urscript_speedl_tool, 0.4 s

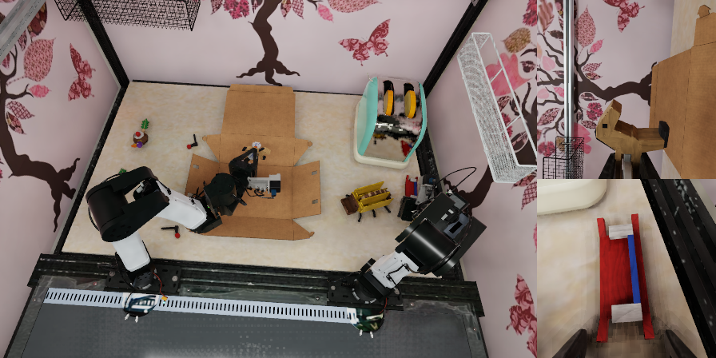R 472 901 432, 13 71 69, 98 1 -19, 58. L -27 744 511, 40 0 92, 0 100 0, 17. Camera 915, 2 87 50, 100 -2 0

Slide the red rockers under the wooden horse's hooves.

speedl(in_tool([0.000, 0.001, 0.001, 0.00, 0.00, 0.00]), a=5) # right
rq_move(92) # right
speedl(in_tool([0.000, 0.000, 0.000, 0.00, 0.00, 0.00]), a=5) # left
rq_move(230) # left
